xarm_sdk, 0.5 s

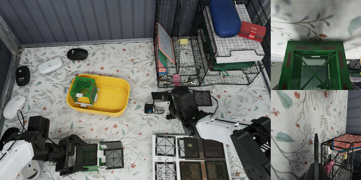R 409 -116 47, 73 28 -62, 65 -2 76, 6. L 186 188 61, 0 -72 -69, 100 1 -1, 77. Camera -5 11 864, 49 -1 -87, -5 -100 -1
right.set_servo_cartesian([409.4, -116.3, 47.3, 129.5, -11.5, 101.7])
right.set_gripper_position(56)
left.set_servo_cartesian([186.1, 188.2, 61.1, -179.3, 46.1, 90.9])
left.set_gripper_position(733)

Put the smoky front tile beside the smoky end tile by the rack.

right.set_servo_cartesian([416.2, -120.5, 51.1, 128.5, -11.3, 101.4])
right.set_gripper_position(0)
left.set_servo_cartesian([183.5, 194.9, 54.5, -178.9, 43.1, 90.7])
left.set_gripper_position(336)
